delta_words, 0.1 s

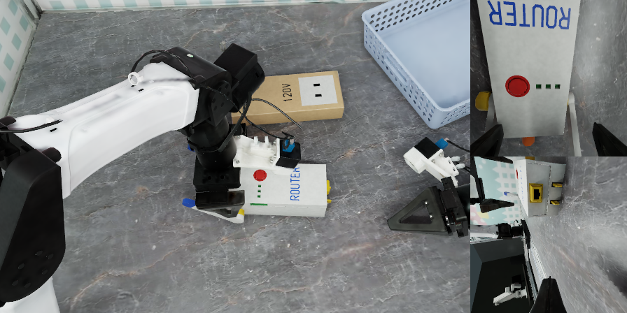R 187 657 228, -93 36 -11, 36 93 7, 0. L -65 638 292, 11 99 -10, -3 -10 -99, 91. Camera 713, -8 88 47, 100 9 0

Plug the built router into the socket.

R right 0 tipaway 0 L right 25 up 20 away 8 tipaway 2 ccw 1 tipright 17 open 1
